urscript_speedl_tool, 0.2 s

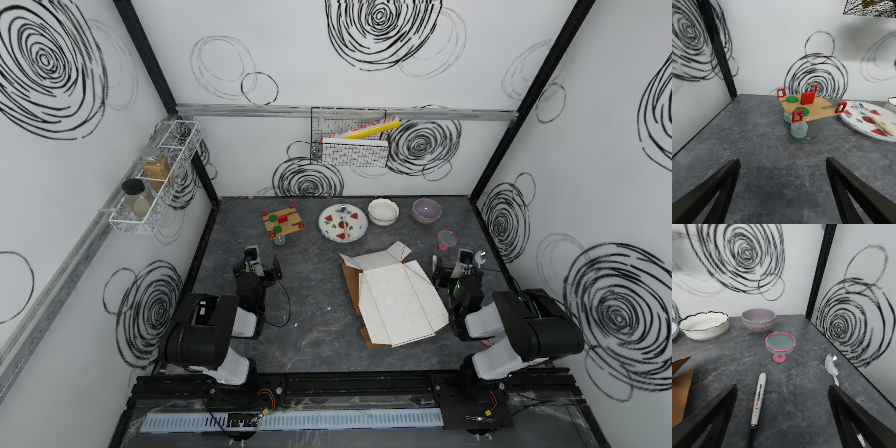R 407 775 489, 23 18 96, 97 -6 -22, 91. L -228 768 491, -10 18 98, 99 -3 11, 91. Camera 884, 2 77 64, 100 -2 0

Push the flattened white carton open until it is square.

speedl(in_tool([0.043, 0.002, -0.007, 0.00, -0.02, -0.01]), a=5) # right
rq_move(0) # right
speedl(in_tool([0.000, 0.000, 0.000, 0.00, 0.00, 0.00]), a=5) # left
rq_move(0) # left
